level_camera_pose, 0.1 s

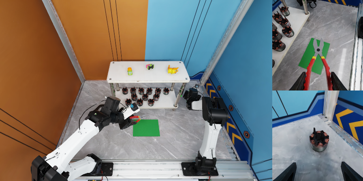R 481 833 681, 45 43 78, 87 -2 -49, 79. L -18 656 347, 71 65 26, 34 0 -94, 46. Camera 874, 0 76 66, 100 0 0
R620708420545543578587498451079 L496664337571565526534500406046

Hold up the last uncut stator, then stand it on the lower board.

R623711425544543578587499451080 L496664337571565525534500406045
